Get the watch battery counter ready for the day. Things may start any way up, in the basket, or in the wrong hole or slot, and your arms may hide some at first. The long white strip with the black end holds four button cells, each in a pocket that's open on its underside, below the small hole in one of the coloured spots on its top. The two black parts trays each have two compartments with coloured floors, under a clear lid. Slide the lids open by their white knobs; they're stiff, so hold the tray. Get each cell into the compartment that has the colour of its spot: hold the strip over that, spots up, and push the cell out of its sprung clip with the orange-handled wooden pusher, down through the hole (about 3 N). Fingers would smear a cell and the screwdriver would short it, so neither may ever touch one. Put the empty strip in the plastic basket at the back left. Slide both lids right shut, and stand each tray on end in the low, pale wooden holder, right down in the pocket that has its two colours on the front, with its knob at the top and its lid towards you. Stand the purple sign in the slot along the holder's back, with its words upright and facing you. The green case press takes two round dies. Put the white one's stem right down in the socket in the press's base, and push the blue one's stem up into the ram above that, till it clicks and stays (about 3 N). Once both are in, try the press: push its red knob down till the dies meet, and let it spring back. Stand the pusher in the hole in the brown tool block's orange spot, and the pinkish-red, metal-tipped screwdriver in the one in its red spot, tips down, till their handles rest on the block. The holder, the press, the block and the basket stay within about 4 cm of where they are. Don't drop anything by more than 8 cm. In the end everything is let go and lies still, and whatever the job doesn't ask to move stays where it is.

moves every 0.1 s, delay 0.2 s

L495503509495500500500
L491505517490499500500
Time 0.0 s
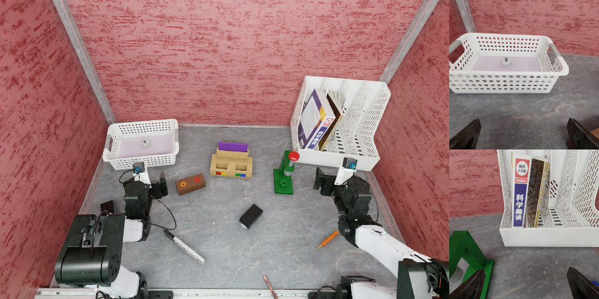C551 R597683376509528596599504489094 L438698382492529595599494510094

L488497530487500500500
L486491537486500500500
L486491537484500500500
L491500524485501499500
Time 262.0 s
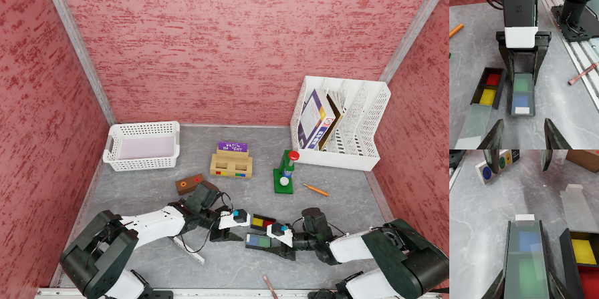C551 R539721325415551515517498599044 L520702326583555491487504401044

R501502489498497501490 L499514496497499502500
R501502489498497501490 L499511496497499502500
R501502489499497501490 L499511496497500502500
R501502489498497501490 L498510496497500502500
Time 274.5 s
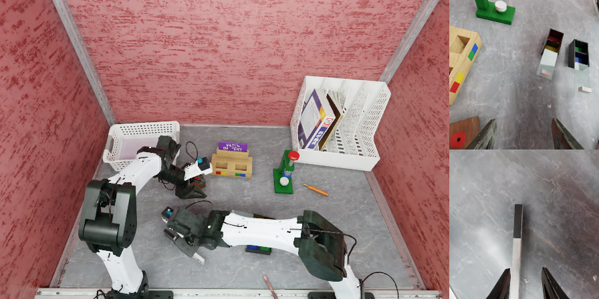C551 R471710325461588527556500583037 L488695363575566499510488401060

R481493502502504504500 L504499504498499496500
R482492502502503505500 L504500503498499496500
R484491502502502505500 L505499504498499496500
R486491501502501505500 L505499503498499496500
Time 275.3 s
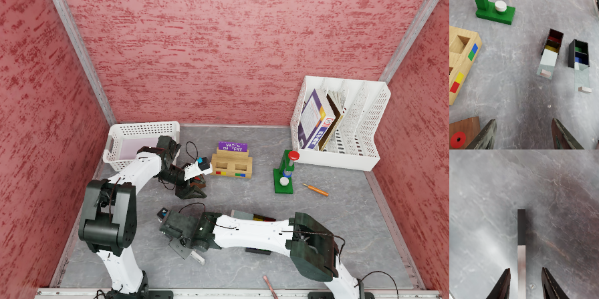C551 R469711325464589528559498580037 L488695363575566499510488401060

R485490503502501506500 L505499504498499496500
R486490502502501506500 L504499503498499496500
R486490502502501506500 L504498502498499496500
R486490502502500506500 L504497502499499496500
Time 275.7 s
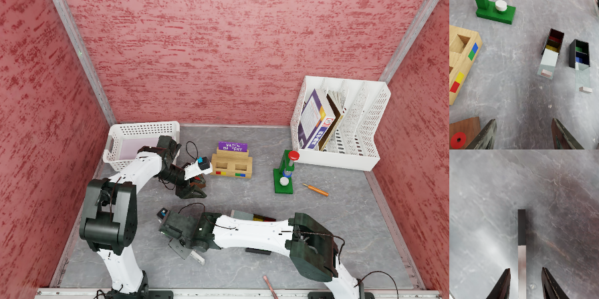C551 R469711325465589528560498580037 L488696363575566499510487401060

R486490502502500506500 L504497502499499496500
R485490502502500506500 L504497502499499496500
R485490502502500506500 L504497501499499496500
R485490502502500506500 L504497501499499496500
R485490502502500506500 L504498501499499497500
R485490502502500506500 L503498501499499497500
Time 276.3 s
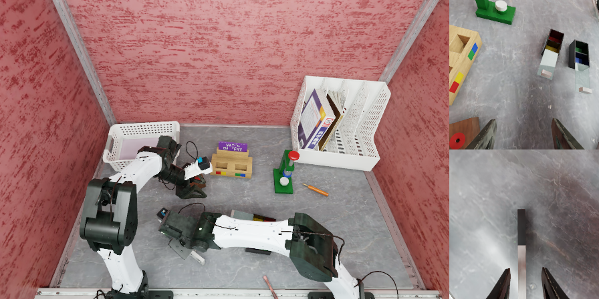C551 R469711325465589528560498580037 L488696363575566499510487401060

R487491502502500506500 L503498500
R489492502502500505500 L503499500
R489493502502500505500 L503499500
R489493502502500505500 L503499500
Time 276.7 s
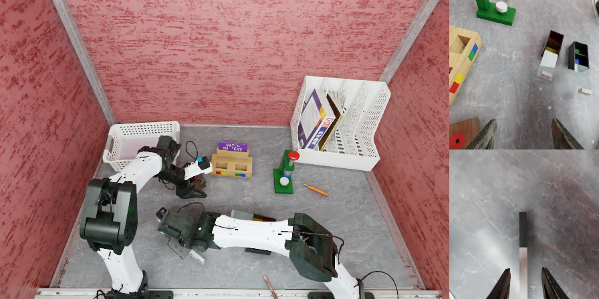C551 R468710325464589529560498580037 L489695363576565499510486401060

R489493502502500505500 L503499500
R489493502502500505500 L503499500
R489492502502500505500 L503499499
R490493502502500505500 L503499500
R492494501501501504500 L502500499
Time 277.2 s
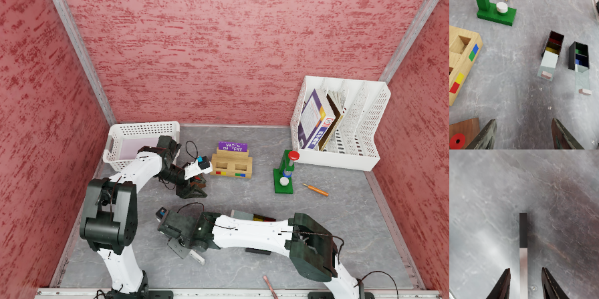C551 R467710325463588529560498580037 L489695363576565499510486401060

R494495502501501503500 L502500499
R495496501 L502500499
R495496501 L502500499
R495496501
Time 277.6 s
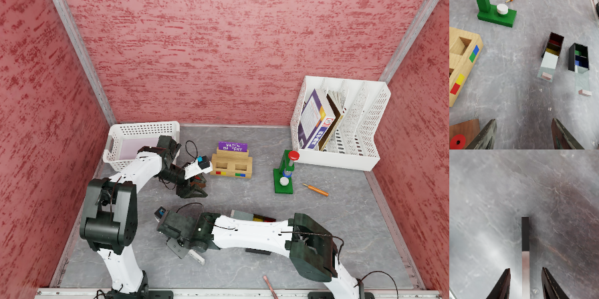C551 R466709325462587530560499580037 L489695363577564499510486402060

R495496501
R495496501
R496497501
R497498501 L500502498
L500502498
L500502498
